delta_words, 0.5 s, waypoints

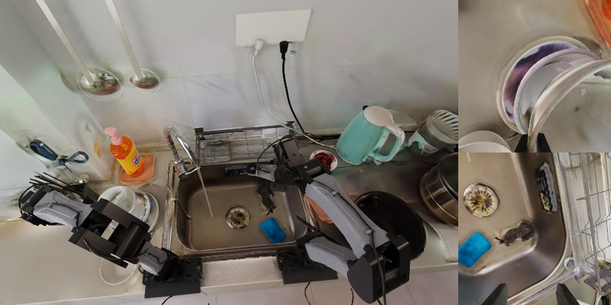R 130 730 403, -22 87 44, 19 -41 89, 45. L -449 759 273, 11 95 30, 58 -31 76, 9. Camera 902, -2 82 57, 100 3 0

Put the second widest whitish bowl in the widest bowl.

R right 80 down 17 away 16 tipnear 3 cw 15 tipleft 3 open 1 L right 20 down 13 near 4 tipnear 1 cw 1 tipright 5 close 9
